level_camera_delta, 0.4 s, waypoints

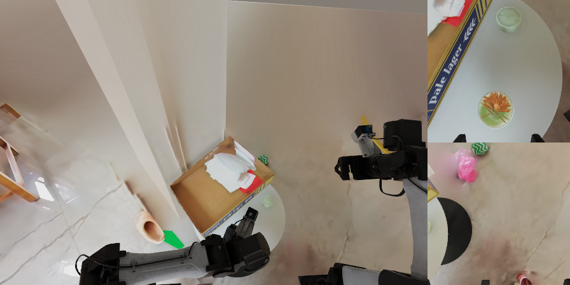R 413 573 367, 0 86 51, 100 -2 4, 95. L 82 748 229, 33 74 59, 87 1 -50, 50. Camera 894, -2 77 64, 100 3 0

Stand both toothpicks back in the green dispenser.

L492504493494500504501
